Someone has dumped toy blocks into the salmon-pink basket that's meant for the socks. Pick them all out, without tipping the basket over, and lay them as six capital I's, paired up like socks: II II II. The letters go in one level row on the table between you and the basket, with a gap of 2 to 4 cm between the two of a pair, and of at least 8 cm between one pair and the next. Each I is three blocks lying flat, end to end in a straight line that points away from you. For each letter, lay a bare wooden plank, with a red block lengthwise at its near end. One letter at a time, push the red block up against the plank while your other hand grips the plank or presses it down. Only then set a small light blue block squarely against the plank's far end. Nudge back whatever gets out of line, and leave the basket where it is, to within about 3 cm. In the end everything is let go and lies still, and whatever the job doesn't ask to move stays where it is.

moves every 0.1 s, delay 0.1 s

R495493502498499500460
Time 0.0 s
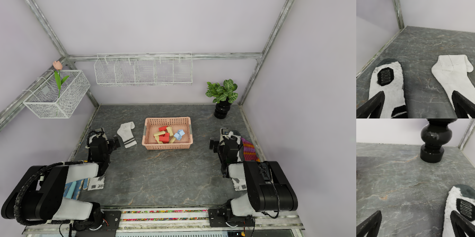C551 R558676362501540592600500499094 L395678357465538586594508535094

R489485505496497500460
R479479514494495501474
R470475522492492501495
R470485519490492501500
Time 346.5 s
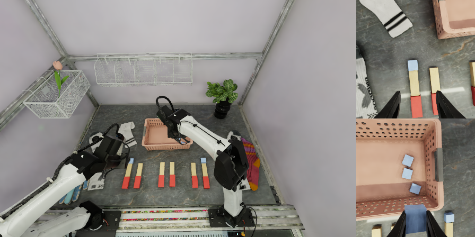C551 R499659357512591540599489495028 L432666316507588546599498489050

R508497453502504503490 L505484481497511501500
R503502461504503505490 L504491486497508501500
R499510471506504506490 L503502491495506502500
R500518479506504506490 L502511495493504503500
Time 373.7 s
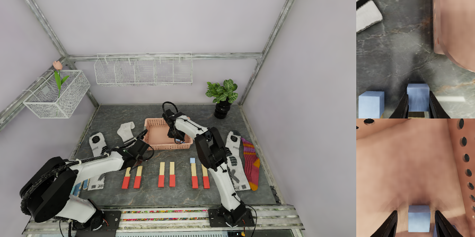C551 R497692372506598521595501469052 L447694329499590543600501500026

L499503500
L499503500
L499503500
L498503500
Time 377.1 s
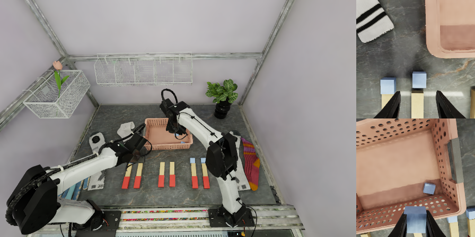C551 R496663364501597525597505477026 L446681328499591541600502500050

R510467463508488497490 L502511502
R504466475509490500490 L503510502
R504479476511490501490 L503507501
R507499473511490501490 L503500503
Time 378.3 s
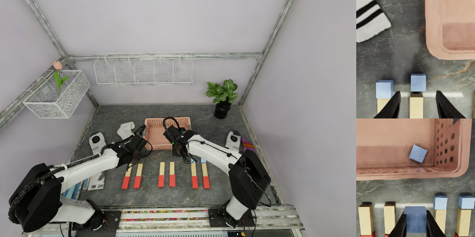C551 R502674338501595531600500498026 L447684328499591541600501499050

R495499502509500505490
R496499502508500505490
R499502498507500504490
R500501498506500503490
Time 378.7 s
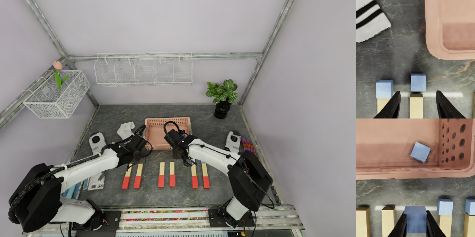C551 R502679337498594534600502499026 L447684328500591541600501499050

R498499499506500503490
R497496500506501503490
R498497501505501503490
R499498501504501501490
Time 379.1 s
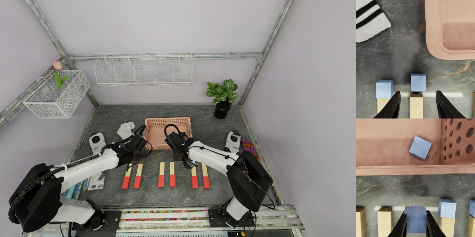C551 R502682336498594534600503499026 L447684328500591541600501499050

R500500501503501501490
hold
hold
hold
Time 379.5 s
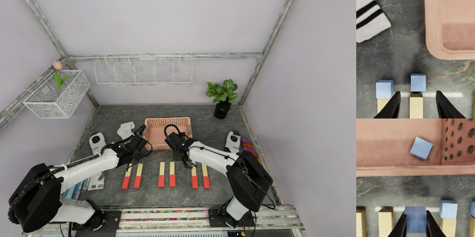C551 R502682336497594535600503499026 L447684328500591542600501499050

hold
hold
R500498500
R499496500
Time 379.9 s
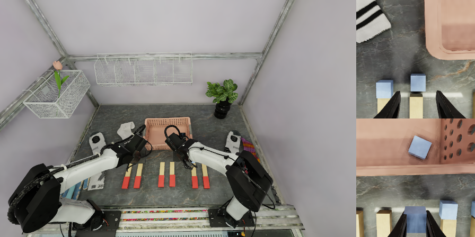C551 R502683336498593536600503499026 L447684328500591542600500499050

R499496500
R499496500
R499496500
R499496500 L500509501
R500496500 L501515501
R500496500 L501517501
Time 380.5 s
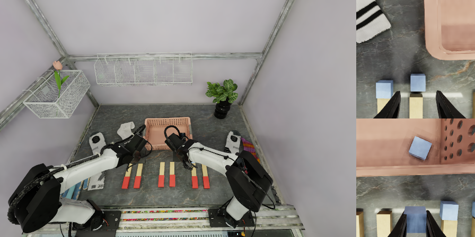C551 R502683336498593536600503498026 L447684328500591542600500499050

R500496500 L501519501
R500496500 L501520503
R500496499 L500520503
R500496499 L500519502
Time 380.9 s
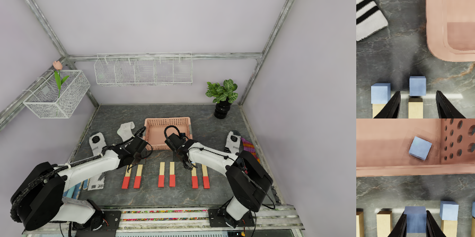C551 R502683336498593536600503498026 L447688329500590543600500499050

R500497500 L500515502
R499497500 L500514503
R499498500 L500515504
R499498500 L500517504
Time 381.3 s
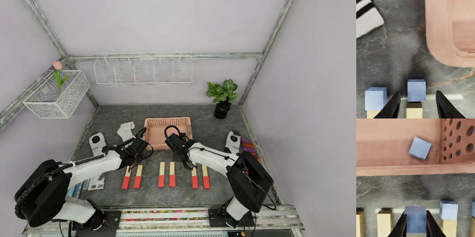C551 R502683336498593537600503498026 L448690329501590543600499499050

R499498500 L499515503
R499498500 L498513502
R499498500 L497510501
R500498500 L497510500
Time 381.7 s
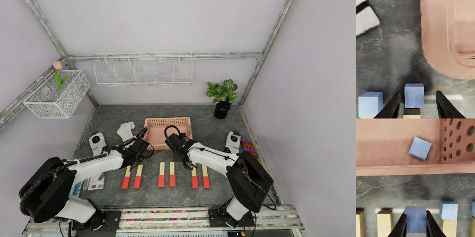C551 R502683336498593537600503498026 L448692330501590543600499499050

R500498500 L496510499497500502500
R500498500 L496510499497500502500
L496510499497500502500
L496510499497500502500
L496510499498500502500
L495509499498500502500
L495509499498500502500
L495509499498500502500
L496509499498500502500
L496509499498500502500
L496509499
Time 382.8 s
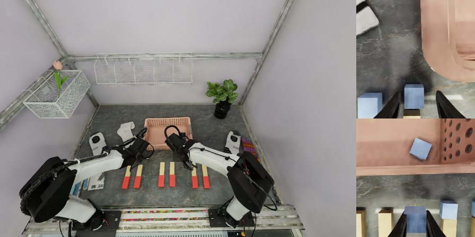C551 R502682336497593537600504499026 L448692330502590543600499499050

L497508500
L497507500
L497507500
L498506500
L497506500
L498506500
L498506499
L498506499
L498506499
L498506500
L498506499
L498506500
L498505500
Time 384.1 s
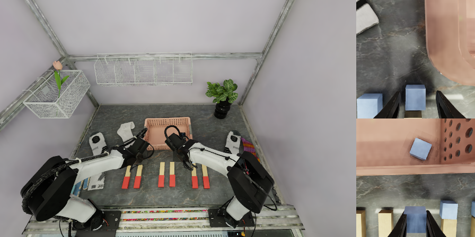C551 R502682336497593537600504499026 L448693330501591542600499499050

L498505500
L498505500
L498505499
L498504499
L499502500
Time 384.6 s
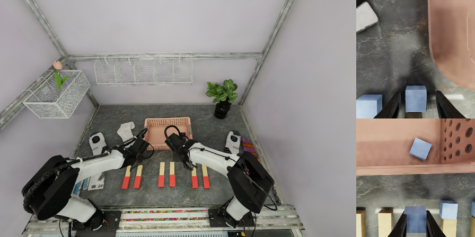C551 R502682336497593537600504499026 L448694330500591542600500499050

hold
hold
L500500500500500500460
L500500500500500500460
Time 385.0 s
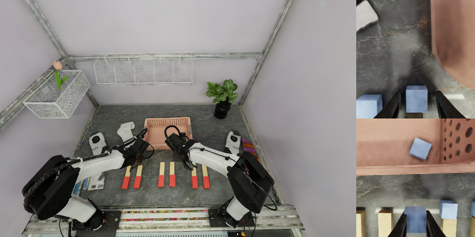C551 R502682336497593537600504499026 L448694330500591542600500499041

L500500500500500500469
L500500500500499500476
L500500500500499500476
L500500500500500500476
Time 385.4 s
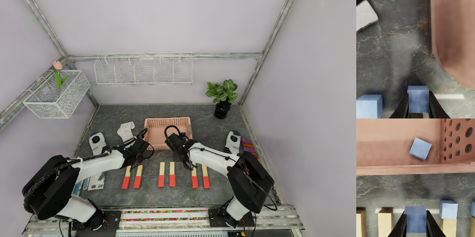C551 R502682336497593537600504499026 L448694330500591542600500499026

L499500497
L498500494
L498499493
L498499490
L497498487
L497498487
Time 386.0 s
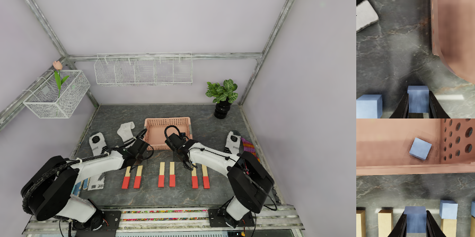C551 R502682336497593537600504499026 L447694330501590543600499499026

L496499489
L497499491
L498498492
L498499492
L498498492
L498498492
L498498492
L498498492
L498498492
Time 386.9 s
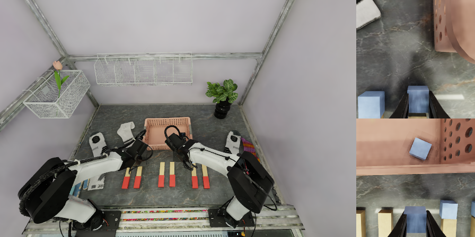C551 R502682336497593537600504499026 L447694329501590543600499499026

L499499494
L500498497
hold
L500498501
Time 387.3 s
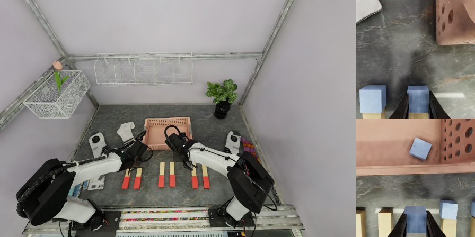C551 R502682336497593537600504499026 L446694327500591541600500499026

L500498501
L500498501
L500498501
L500498501
L501498502
L501498502
L501498502
L501498502501500500521
L501498502501500500521
L501498502501500500518
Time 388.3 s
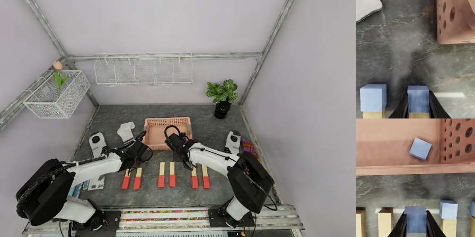C551 R502682336497593537600504499026 L446694326500591541600500500027

L501498503
L501498503
L501498503
L502490503
L503483502
L503475502
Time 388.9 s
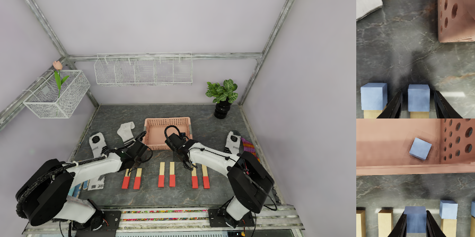C551 R502682336497593537600504499026 L446694326499592540600501499045

L505470504
L504469503
L502471501
L498468497501500500505
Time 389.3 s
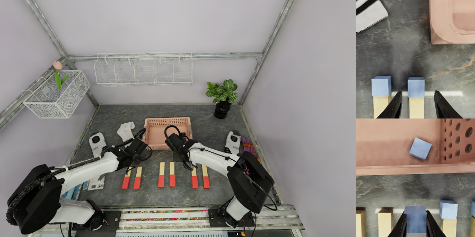C551 R502682336497593537600504499026 L447686325500591541600500499045

L495462495501501500505
R492503502 L489459489501504500500
R484505504 L483459485501507500500
R481507505 L482466483499508501500
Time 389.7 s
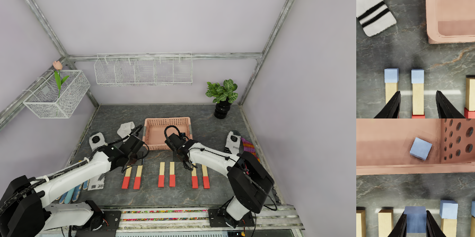C551 R502682336497593537600504499026 L445676323502591542600499498050

R474511508 L481472481498510501500
R474513509 L482477481498511501500
R473513510 L483481482499511500500
R481509508 L490487488499509500500
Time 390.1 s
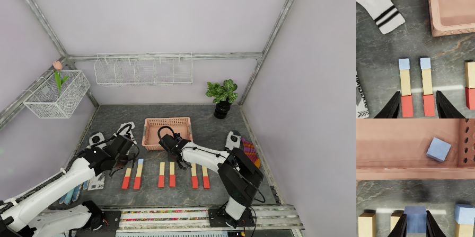C551 R494684337497593537600503500026 L438667316505590543600499491050

R486509506 L492493489498508500500
R488509505 L493497489497508501500
R487511505500502500490 L492497489498508500500
R487512505 L493496490499507500500
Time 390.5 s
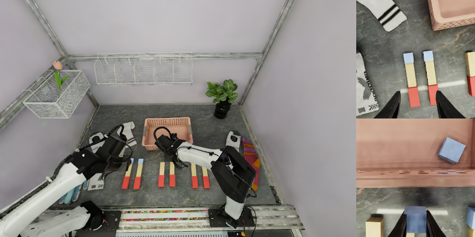C551 R491686338497593537600503500026 L435664312507591542599500484050

R490510505 L496499493499506500500
R493510503 L499503496498504500500
R495510502 L500506499497503500500
R495512500 L500507500496502500500
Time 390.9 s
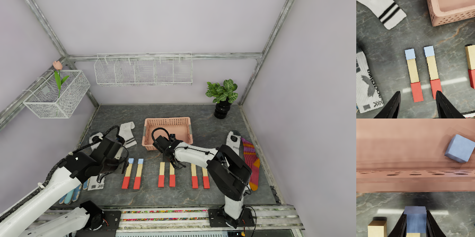C551 R489688338497593536600503500026 L433663310508591541598500480050

R497515499 L501508501496502501500
R499516498 L501507502497502501500
R501516498 L502506502497502500500
R502514499499502498490 L502504502
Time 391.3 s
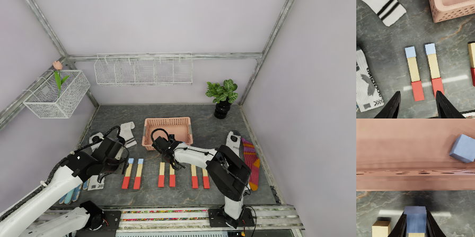C551 R487688338496593538600505500026 L432664309507592539598501480050

R502513500 L502503502
R502513500499501498490 L501503502
R502513499499501498490 L501503502
R502513499498501497490 L501502503
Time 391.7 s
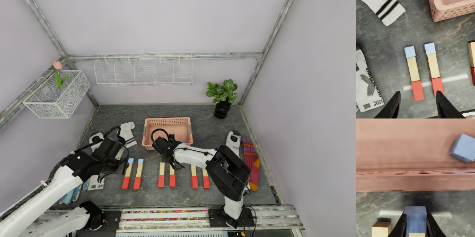C551 R487688338496592538600505499026 L432664309508592538598501479050

R502513499498501497490 L501503503
R502512499498501497490 L501503502
R502511499 L502502502
R501510499 L502502502
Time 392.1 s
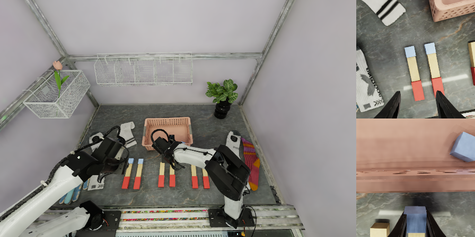C551 R487689337496593538600505499026 L432664309508592538598501479050

R501510499 L502503502
R501510499 L502502503
R502510500 L502502503
R502510500 L502502503
R501508500 L502502503
R501505500 L502502503
R501505501 L502501503
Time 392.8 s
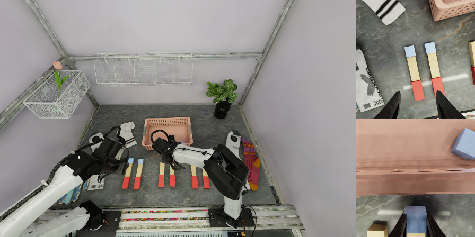C551 R487690337497593537600503499026 L432665309507592538598501479050

R501505501 L502500503
R501505501 L502498503
R501505501 L502498503
R501505501 L501498503
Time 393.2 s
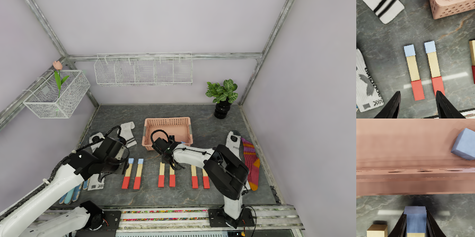C551 R487690337497593537600503499026 L432665309508593536598500478050

R500504501 L501498503
R500502501 L501498503
L501498503
R499498501 L501498503
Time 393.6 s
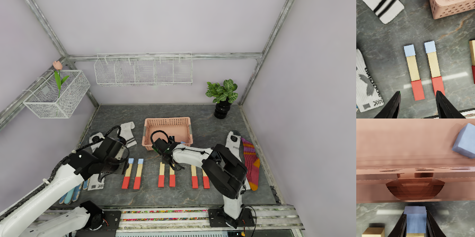C551 R488692337499593536600502499026 L432665309508593536598500478050

R499498501 L502498503
R499499501 L502498503
R499498501 L502498503
R499498501 L502498503
R499499501 L502498503
R499498501 L502498503
R499498501 L502498502
R499498501 L501498502
R499499501 L501499501
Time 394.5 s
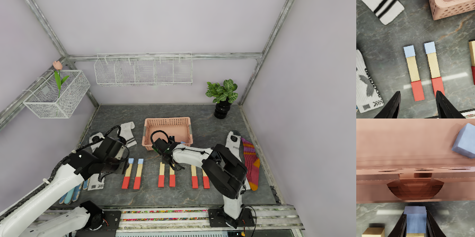C551 R488692337499593536600502498026 L432665309508593536598500478050

R499498501
R499499499
R499500496
R499500495
R500501493
R501501492
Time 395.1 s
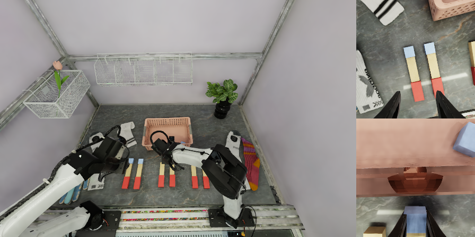C551 R487692337499593536600502498026 L433665310508593537598500478050

R502501494
R502501494
R502501494
R502501495
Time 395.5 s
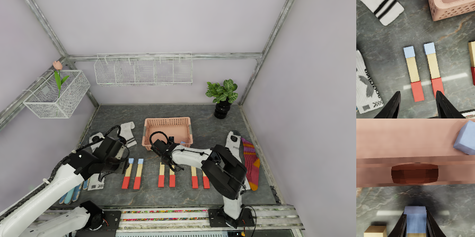C551 R487692336499593537600502498026 L433665310508593537598500478050

R502501495
R502501495
R502501495
R502501495
R502501495
R502501495
R501501496
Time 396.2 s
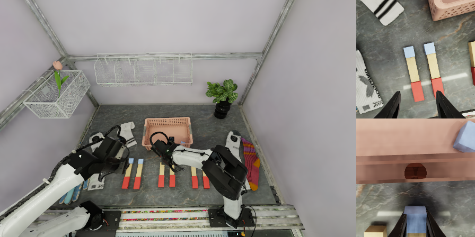C551 R487692336498592538600503498026 L433665310508593537598500478050

R501501496
R501501496
R501501496
R501501496
R501501496
R501501497
R501501497
R501501497
R501501497
R501501497
R501501497
R501501498
R501501498
R501501498
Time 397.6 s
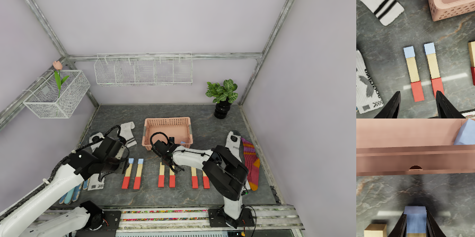C551 R487692336498593538600503498026 L433665310508593537598500478050

R500501498
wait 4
R500501499499500500521
R500501499500500500521
R500501499500500500518
R499498504
R497496508503501502500
